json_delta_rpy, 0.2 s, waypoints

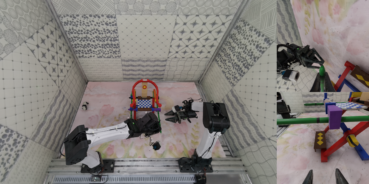R 296 -159 90, -1 97 -23, 100 0 -4, 38. L 177 -79 161, 26 -68 -69, -1 71 -70, 8. Camera -118 57 881, 64 -1 -77, 0 -100 0

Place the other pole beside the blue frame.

{"right": {"position": {"x": 0.1, "y": 0.0, "z": -0.1}, "grip": 0.43}, "left": {"position": {"x": 5.0, "y": -1.0, "z": 0.0}, "rotation": {"roll": -0.1, "pitch": 0.2, "yaw": -0.5}, "grip": 0.00}}
